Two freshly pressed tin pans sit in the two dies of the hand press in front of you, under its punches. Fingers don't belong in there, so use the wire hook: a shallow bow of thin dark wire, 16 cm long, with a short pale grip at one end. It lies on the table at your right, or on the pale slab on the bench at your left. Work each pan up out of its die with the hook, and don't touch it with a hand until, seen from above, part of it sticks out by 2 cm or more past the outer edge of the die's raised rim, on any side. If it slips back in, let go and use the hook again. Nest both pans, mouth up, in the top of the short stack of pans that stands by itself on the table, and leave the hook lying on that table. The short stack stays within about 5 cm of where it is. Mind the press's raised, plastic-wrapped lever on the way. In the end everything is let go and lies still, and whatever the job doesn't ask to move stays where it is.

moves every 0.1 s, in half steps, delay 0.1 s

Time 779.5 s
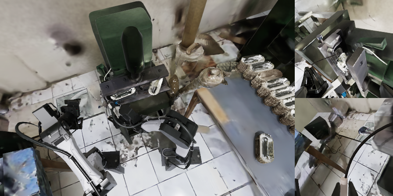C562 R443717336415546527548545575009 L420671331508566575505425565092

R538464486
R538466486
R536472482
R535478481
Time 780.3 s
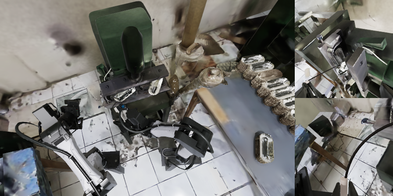C562 R451714328415545525547545576009 L420671331508566575505425565092

R476492474504504503492
R480494483503508501492
R485498487502508499492
R486496489502508499492
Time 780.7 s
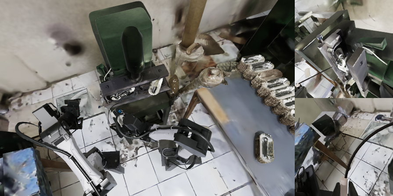C562 R448713321414544525545544578009 L420671331508566575505425565092

R486494494501508502492
R487492495501506502492
R487490497501506502492
R489486496
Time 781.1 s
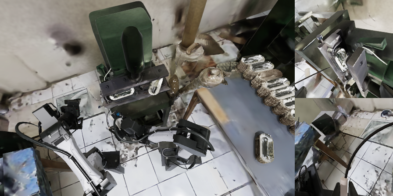C562 R446714318414545525546544577009 L420671331508566575505425565092

R488484495
R487482497
R490482503
R492482506
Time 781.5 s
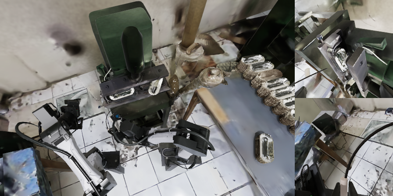C562 R445714316415545526546544577009 L420671331508566575505425565092

R491480509
R491480509
R491480509
R491480509
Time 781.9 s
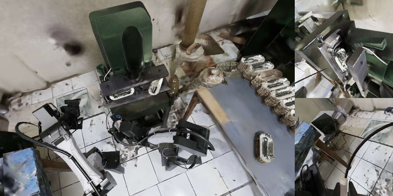C562 R446715316415546526547544576009 L420671331508566575505425565092

R490478507
R492480506
R495488503
R498492501
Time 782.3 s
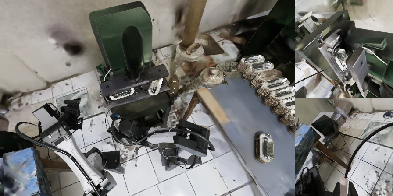C562 R445713317415545527548544576009 L420671331508566575505425565092

R500496500
R500496500
hold
hold
R500496500
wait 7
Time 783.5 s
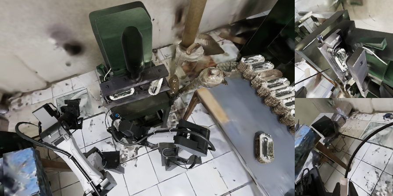C562 R444712317415544528548544576009 L420671331508566575505425565092

hold
R485494496499498503492
R471486494498496505492
R452484506498494505492
R441496520496492504492
R451516544495494498492
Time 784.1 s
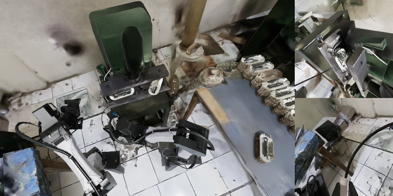C562 R439707318412540527545545577009 L420671331508566575505425565092

R464524562496494497492
R481524552
R485528546500494496492
R485530541500494496492
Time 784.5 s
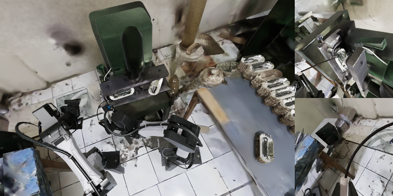C562 R433707326412539526544548576009 L420671331508566575505425565092

R485530547500496496492
R490538538500496496492
R492540529500494496492
R494542525500494496492
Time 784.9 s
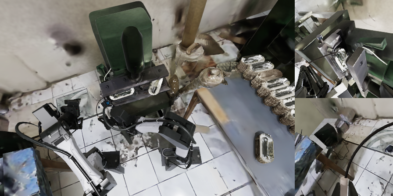C562 R431708332412539526544548576009 L420671331508566575505425565092

R496540520500496496492
R499540516
R500540513
R504540512
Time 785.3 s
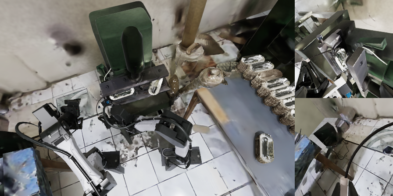C562 R431710334411539525543548577009 L420671331508566575505425565092

R506542513499498494492
R506542513499498494492
R506542513499498494492
R507540510499498494492
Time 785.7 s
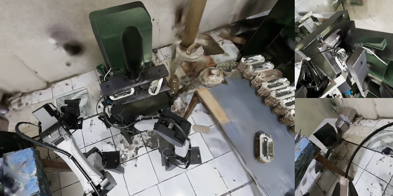C562 R430711335411539525543548577009 L420671331508566575505425565092

R506536508499498494492
R505536506499498494492
R507536505499498494492
R507536505499498494492
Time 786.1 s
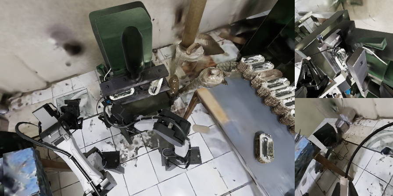C562 R430712336411539525542548577009 L420671331508566575505425565092

R506532504499498494492
R507522501
R505514497
R505512497
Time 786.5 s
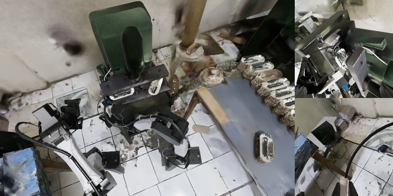C562 R431715336412540524543547577009 L420671331508566575505425565092

R505510497
R505510497
R505510497
R504508498
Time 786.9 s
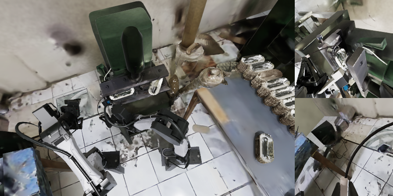C562 R431715336412540524542546578009 L420671331508566575505425565092

R504508498
R502506499
R502506499
R502506499
R502506499
R502506499
R502506499
R502506499
R502506499
R502506499
R502506499
R502504499
R505504502
R507504505
R519504511
R528504515
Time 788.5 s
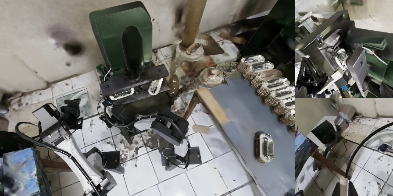C562 R431715336412540524542546578009 L420671331508566575505425565092

R537504517
R535488512
R528468497505494506492
R526458489508492507492
